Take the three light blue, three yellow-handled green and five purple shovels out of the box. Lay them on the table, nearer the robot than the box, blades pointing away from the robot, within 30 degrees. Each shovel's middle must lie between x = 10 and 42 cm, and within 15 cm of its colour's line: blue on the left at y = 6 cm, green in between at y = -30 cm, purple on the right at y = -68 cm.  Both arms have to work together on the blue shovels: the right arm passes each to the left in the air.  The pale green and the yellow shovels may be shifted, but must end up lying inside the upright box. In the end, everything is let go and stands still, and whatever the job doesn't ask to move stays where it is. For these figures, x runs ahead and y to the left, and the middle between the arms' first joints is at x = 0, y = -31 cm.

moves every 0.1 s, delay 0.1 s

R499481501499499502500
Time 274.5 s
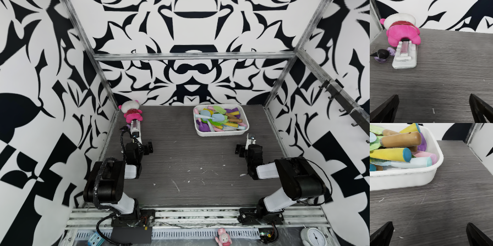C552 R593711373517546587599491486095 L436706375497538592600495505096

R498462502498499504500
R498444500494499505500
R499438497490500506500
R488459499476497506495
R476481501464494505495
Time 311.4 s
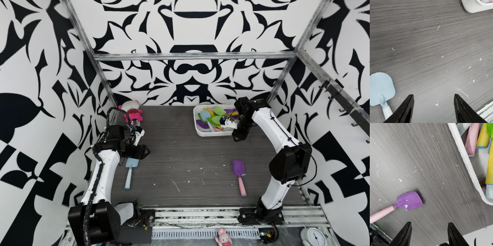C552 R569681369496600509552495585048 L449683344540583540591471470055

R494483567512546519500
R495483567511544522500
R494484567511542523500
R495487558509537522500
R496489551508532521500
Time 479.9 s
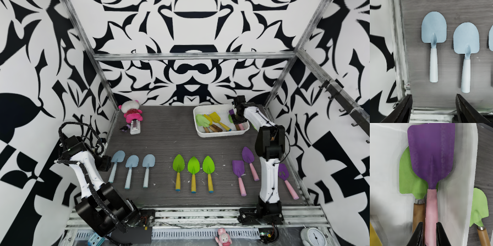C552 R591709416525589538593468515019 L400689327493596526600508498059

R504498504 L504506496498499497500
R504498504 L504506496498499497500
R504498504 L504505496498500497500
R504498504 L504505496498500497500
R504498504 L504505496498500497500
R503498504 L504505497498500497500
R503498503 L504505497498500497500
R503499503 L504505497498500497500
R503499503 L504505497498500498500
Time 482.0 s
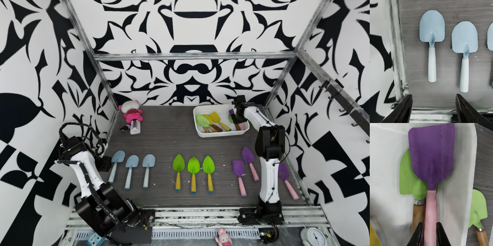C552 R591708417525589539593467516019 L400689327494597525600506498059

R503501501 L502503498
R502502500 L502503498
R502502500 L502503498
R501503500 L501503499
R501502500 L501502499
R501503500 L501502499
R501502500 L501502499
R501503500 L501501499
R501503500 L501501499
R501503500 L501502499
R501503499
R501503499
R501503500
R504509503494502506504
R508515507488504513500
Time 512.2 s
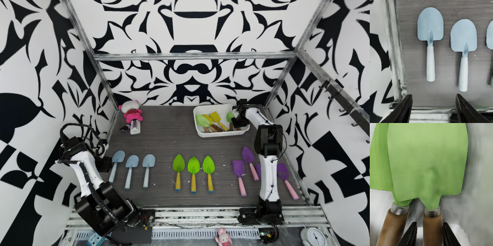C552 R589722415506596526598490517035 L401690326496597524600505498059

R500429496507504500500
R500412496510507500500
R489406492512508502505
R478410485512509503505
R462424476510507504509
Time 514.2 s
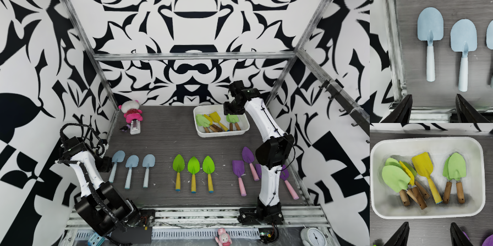C552 R563672403498590544600500505055 L401690326496597524600505498059

hold
hold
hold
hold
hold
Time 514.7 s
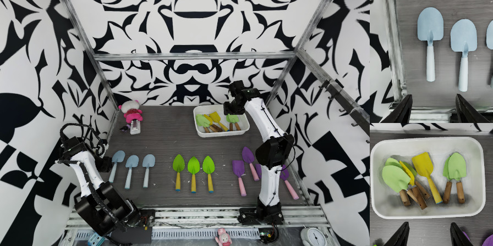C552 R563672403498590544600500505055 L401690326496597524600505498059

hold
hold
hold
hold
hold
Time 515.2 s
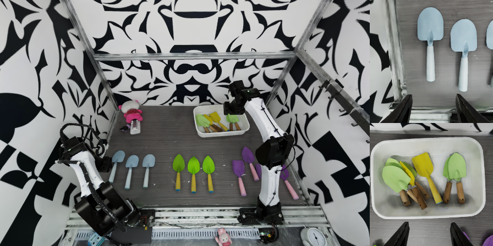C552 R563672403498590544600500505055 L401690326496597524600505498059

done
